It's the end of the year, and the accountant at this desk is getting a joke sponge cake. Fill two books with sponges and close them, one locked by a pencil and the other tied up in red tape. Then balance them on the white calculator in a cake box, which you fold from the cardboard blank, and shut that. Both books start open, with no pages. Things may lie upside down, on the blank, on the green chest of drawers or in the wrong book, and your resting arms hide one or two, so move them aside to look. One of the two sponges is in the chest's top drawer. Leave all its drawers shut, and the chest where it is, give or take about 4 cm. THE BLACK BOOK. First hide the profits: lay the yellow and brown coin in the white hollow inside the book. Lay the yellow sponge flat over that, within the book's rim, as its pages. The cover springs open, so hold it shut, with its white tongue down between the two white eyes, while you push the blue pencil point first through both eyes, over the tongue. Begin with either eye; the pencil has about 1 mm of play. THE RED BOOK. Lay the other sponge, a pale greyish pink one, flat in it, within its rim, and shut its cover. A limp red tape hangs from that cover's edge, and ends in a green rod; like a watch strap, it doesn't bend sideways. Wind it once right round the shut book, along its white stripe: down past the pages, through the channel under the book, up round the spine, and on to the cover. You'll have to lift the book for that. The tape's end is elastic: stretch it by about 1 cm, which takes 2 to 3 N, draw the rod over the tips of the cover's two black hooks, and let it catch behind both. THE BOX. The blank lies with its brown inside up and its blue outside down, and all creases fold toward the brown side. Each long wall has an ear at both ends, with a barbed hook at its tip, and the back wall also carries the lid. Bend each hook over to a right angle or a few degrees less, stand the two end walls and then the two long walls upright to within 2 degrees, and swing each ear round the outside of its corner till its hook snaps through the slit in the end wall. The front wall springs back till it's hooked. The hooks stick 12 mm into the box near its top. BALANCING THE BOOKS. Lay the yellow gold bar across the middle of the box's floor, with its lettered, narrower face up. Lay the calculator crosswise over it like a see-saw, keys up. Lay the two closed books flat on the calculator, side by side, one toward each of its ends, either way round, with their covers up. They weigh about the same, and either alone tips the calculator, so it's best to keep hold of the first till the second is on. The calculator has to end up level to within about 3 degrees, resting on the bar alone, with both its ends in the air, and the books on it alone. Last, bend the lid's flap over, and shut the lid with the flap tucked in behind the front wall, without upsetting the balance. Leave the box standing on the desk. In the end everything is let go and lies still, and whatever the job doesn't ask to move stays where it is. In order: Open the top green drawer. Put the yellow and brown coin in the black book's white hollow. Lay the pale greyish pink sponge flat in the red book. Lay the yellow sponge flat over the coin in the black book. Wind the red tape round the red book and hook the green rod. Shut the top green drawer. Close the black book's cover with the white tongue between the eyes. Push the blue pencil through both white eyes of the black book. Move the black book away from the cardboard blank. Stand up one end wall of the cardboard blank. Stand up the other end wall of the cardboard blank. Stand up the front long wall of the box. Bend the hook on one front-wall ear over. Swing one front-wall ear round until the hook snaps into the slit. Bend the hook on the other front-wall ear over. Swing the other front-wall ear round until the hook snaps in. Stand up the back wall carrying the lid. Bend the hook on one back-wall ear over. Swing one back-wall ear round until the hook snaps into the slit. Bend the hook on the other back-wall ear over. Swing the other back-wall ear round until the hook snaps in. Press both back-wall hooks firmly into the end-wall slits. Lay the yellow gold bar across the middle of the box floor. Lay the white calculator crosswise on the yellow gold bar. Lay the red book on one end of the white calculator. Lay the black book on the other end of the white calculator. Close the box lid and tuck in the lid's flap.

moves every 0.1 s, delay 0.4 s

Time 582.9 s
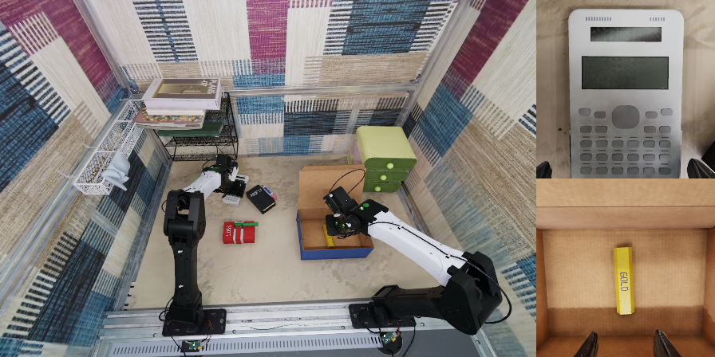C551 R557693346499594534600500501042 L454720405510592537597499477094

L501493501
L501493501
L501493501
L501493501
L500493501
L501494501
L501494501
L501494501
L501494501
L501494501
L501494501
L501495501
L501497500
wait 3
